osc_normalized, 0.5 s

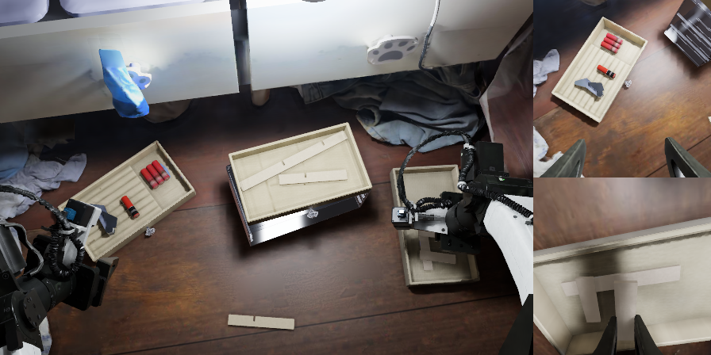R 303 -326 47, 2 1 -100, 97 -26 2, 16. L 321 272 190, 48 -28 -83, -50 -87 0, 70. Camera 143 26 967, 32 -5 -95, -14 -99 0

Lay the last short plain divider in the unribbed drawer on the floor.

[0.002, 0.000, -0.020, 0.002, 0.007, 0.000, 0.38, 0.000, 0.000, 0.000, 0.000, 0.000, 0.000, -0.49]
